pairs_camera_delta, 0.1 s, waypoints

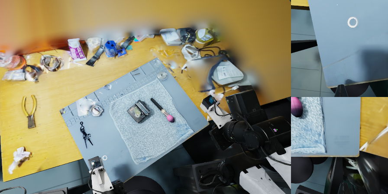R 221 109 662, -19 14 97, 83 -50 24, 0. L -112 275 610, -18 9 98, 93 -32 21, 0. Camera 711, 7 -33 -94

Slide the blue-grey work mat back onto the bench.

R: position x=-4 y=+11 z=+19 rotation rx=+0.5 ry=-0.1 rz=+0.6 | L: position x=+24 y=+12 z=+0 rotation rx=+2.1 ry=-0.1 rz=-0.8
